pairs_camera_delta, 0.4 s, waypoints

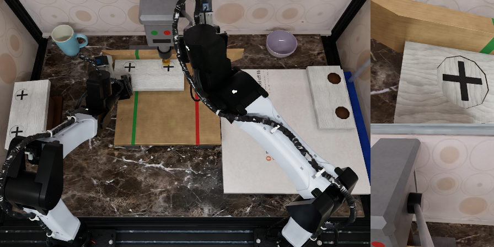R 31 -226 670, -8 -79 61, 100 -9 3, 32. L -214 -148 957, 13 -58 81, 96 -12 -24, 60. Camera 942, -1 -39 -92

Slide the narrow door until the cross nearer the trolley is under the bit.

R: grip=-32 | L: position x=-6 y=+17 z=-42 rotation rx=-0.4 ry=-3.5 rz=+2.1 grip=-1
